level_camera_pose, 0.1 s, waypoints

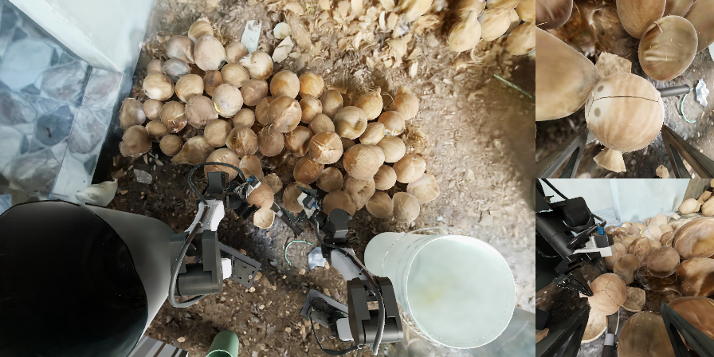R 87 868 13, -75 31 59, 65 14 75, 91. L -60 943 15, 57 82 9, 60 -34 -72, 92. Camera 1045, 0 100 10, 100 0 0
R522717253425531559565514575091 L485736254557582509560466428092

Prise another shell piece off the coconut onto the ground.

R522717253425532559565514575092
